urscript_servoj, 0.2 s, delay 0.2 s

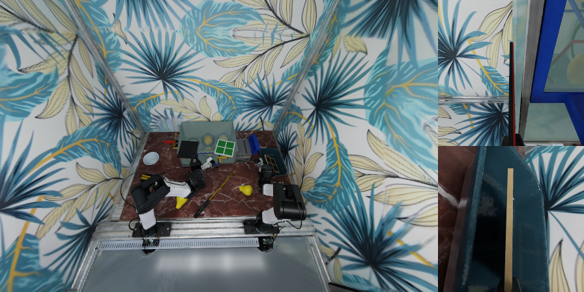R joints -6 86 19 39 27 -50, 342 -423 80, 73 -54 -42, 4 -58 81, 5. L joints -52 106 43 65 -70 92, 362 88 193, 96 29 0, 0 0 -100, 5. Camera -105 -34 923, 60 -4 -80, -3 -100 3
servoj([-0.1056, 1.4949, 0.3267, 0.6872, 0.4640, -0.8641]) # right
rq_move(242) # right
servoj([-0.9121, 1.8456, 0.7552, 1.1357, -1.2268, 1.6094]) # left
rq_move(242) # left

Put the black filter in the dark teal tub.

servoj([-0.1040, 1.4831, 0.3123, 0.6831, 0.4667, -0.8505]) # right
rq_move(136) # right
servoj([-0.9121, 1.8461, 0.7561, 1.1367, -1.2268, 1.6094]) # left
rq_move(138) # left
